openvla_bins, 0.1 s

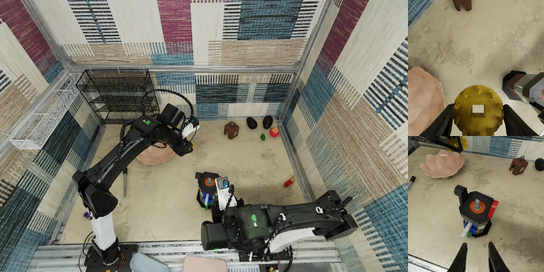R 54 211 649, -24 -24 94, 96 -21 19, 25. L -76 41 799, 39 29 87, 62 62 -49, 57. Camera 893, -1 -64 -77

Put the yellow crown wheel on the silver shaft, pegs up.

128 128 128 128 128 128 71 138 136 114 129 140 141 127
